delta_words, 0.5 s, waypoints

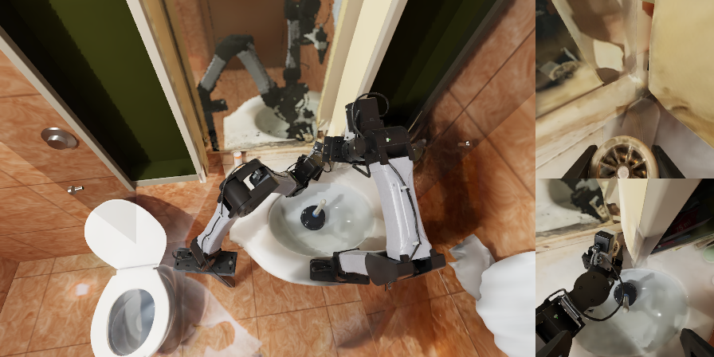R 229 609 400, 3 88 48, 100 1 -9, 92. L 206 872 541, 40 48 78, 89 0 -45, 45. Camera 931, 2 89 46, 100 -2 0

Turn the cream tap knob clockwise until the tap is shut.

R right 0 L left 2 up 3 near 6 tipaway 1 cw 25 close 11
